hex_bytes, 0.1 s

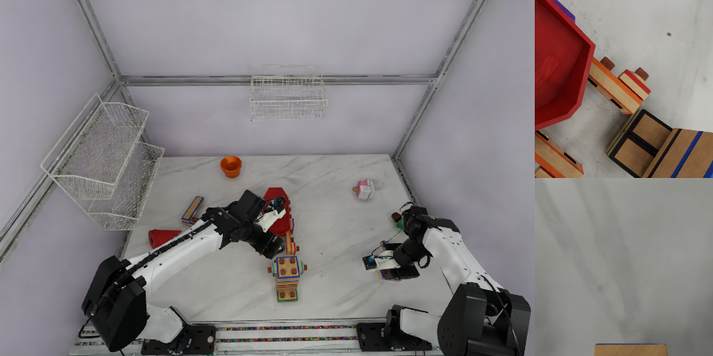R 369 792 294, -18 98 -5, -14 3 99, 30. L 15 726 366, 52 83 21, 66 -23 -72, 87. Camera 878, 0 76 65, 100 0 0

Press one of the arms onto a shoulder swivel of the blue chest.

8A58208227E38DE7FBFFF7B38477CE7908568B811F
